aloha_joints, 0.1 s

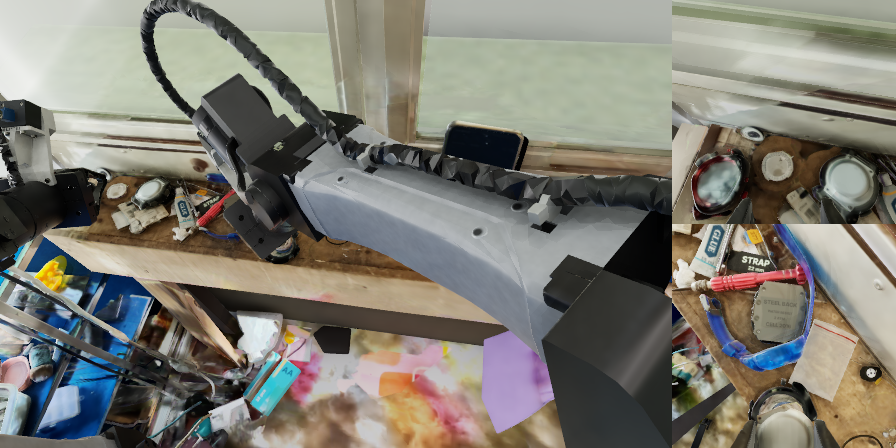R joints 53 122 94 -33 0 0, 314 191 71, 29 40 -87, 80 -59 0, 33. L joints 43 90 41 5 24 21, 332 449 83, 76 15 -63, 21 -98 1, 38. Camera 64 22 536, 47 16 -87, 17 -98 -9
[0.759, 1.574, 0.723, 0.090, 0.423, 0.364, 0.40, 0.931, 2.137, 1.648, -0.568, -0.002, -0.005, 0.35]

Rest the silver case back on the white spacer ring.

[0.759, 1.574, 0.723, 0.090, 0.423, 0.364, 0.40, 0.927, 2.181, 1.631, -0.559, -0.003, -0.010, 0.30]
